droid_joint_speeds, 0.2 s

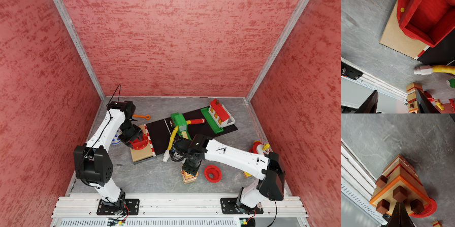R joints 61 93 80 -75 0 0, 142 -50 133, 0 1 -100, 87 -49 0, 0. L joints -8 97 89 -90 12 -58, 262 230 163, -16 -19 -97, 77 -64 0, 53. Camera -119 58 886, 63 -1 -78, -1 -100 1

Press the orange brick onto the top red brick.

[0.00, 0.09, -0.08, 0.03, -0.01, 0.00, 1.00, 0.00, 0.00, 0.00, 0.00, 0.00, 0.00, 0.44]
